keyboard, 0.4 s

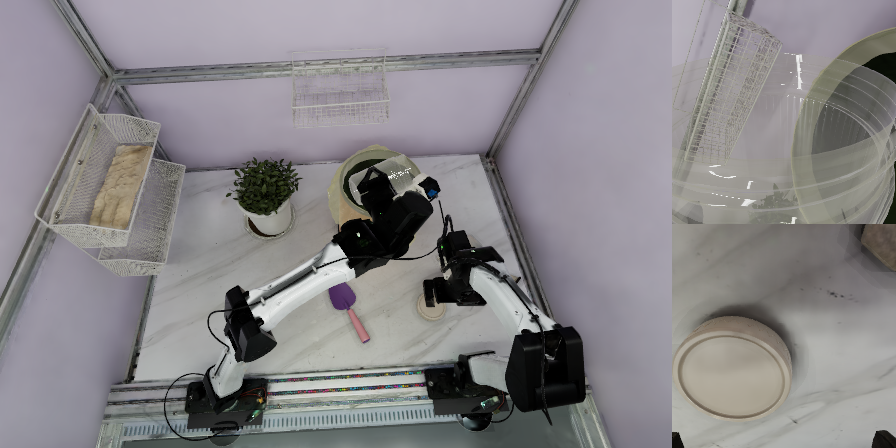R 279 915 297, 0 100 -2, 100 0 1, 95. L 85 629 474, -4 26 96, 46 86 -21, 77. Camera 983, -2 86 51, 100 2 0

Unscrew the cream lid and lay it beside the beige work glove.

R> d28 r17 s4 L> d17 f9 s40 i2 l10 x41
